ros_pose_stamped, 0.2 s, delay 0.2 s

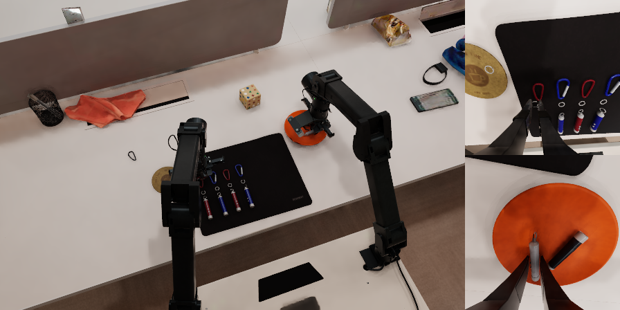R 462 -284 19, -2 0 -100, 99 10 -2, 15. L 401 150 40, -1 0 -100, -7 -100 0, 12. Camera -238 265 1246, 49 -17 -86, -33 -94 0
right_pose: {position: {x: 0.4616, y: -0.2838, z: 0.0191}, orientation: {x: -0.669, y: -0.743, z: 0.007, w: 0.007}}
right_gripper: {position: 0.0147}
left_pose: {position: {x: 0.4008, y: 0.1500, z: 0.0399}, orientation: {x: 0.999, y: -0.036, z: -0.004, w: 0.001}}
left_gripper: {position: 0.0118}

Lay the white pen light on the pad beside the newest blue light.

right_pose: {position: {x: 0.4622, y: -0.2839, z: 0.0346}, orientation: {x: -0.669, y: -0.743, z: 0.006, w: 0.006}}
right_gripper: {position: 0.0000}
left_pose: {position: {x: 0.3720, y: 0.0255, z: 0.0388}, orientation: {x: 1.000, y: -0.022, z: -0.008, w: -0.005}}
left_gripper: {position: 0.0000}
